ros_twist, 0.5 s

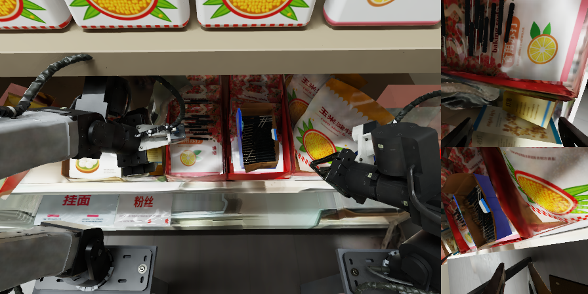R 193 -155 117, 58 42 -70, -21 -75 -63, 26. L 260 216 98, 45 -20 -87, -89 -16 -43, 92. Camera -58 46 595, 53 1 -85, 1 -100 -1

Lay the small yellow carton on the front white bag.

right_twist: {linear: {x: -0.027, y: -0.085, z: 0.009}, angular: {x: 0.10, y: 0.18, z: -0.65}}
right_gripper: {position: 0.048}
left_twist: {linear: {x: -0.001, y: 0.001, z: -0.001}, angular: {x: 0.00, y: 0.01, z: -0.01}}
left_gripper: {position: 0.092}
